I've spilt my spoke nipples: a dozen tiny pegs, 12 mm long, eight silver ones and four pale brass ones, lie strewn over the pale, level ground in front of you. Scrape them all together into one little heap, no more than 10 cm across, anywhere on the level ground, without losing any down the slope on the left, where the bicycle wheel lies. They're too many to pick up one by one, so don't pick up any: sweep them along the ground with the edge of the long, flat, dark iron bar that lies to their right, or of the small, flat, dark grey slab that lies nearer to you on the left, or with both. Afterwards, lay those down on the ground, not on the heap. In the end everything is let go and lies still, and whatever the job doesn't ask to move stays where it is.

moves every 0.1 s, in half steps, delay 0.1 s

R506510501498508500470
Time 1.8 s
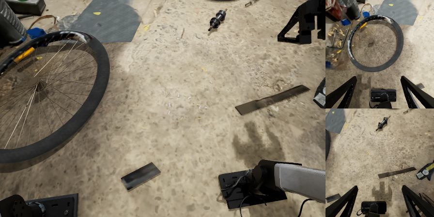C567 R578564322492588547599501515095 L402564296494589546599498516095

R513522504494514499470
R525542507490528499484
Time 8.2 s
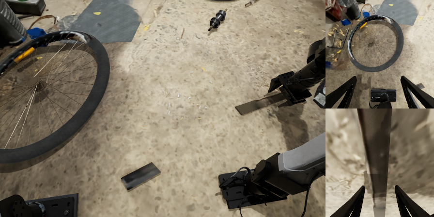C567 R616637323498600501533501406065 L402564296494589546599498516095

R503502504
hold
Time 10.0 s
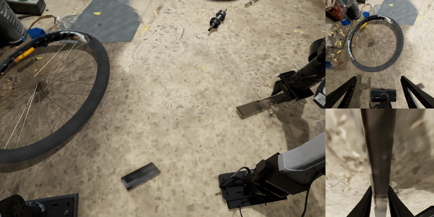C567 R616635322496600497534498406034 L402564296494589546599498516095

R506446511509500495490
R506450511511500494490
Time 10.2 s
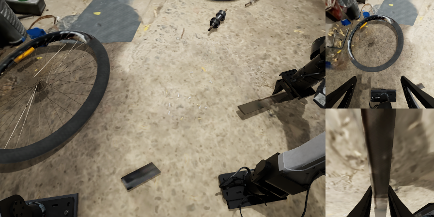C567 R616633321496600496534498406034 L402564296494589546599498516095

R508452515511500492490
R508452517513500492490
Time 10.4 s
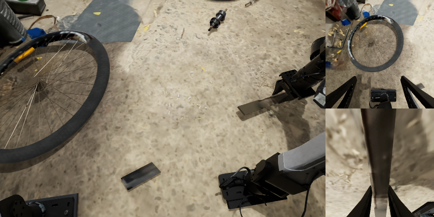C567 R615633321495600495534497406034 L402564296494589546599498516095

R511452519513500492490
R508454517513500492490
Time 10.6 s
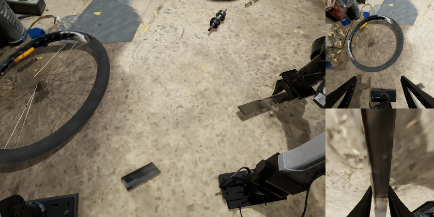C567 R616632321496600496534497406034 L402564296494589546599498516095

R508466513511500494490
R503482508506500497490
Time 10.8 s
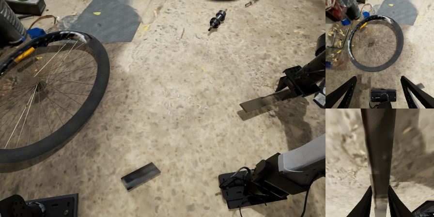C567 R616628323498600499534500406034 L402564296494589546599498516095

hold
R500506500
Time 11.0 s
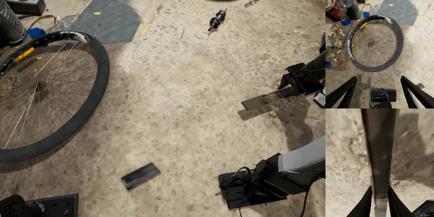C567 R617626323499600501534502406034 L402564296494589546599498516095

R500506500
R500506502
